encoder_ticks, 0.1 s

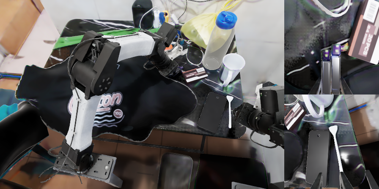R joints 21 60 28 -21 -3 35, 253 -196 86, 54 26 -80, -13 -91 -38, 28. L joints -25 126 91 -36 11 14, 429 60 29, 22 -31 -93, -68 -73 8, 29. Camera -81 10 727, 47 18 -86, 21 -97 -9
2284,2733,2363,1812,2016,2452,28,1761,3481,3085,1642,2170,2209,29

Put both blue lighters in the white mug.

2225,2808,2483,1664,1935,2517,29,1751,3400,2999,1793,2258,2239,22
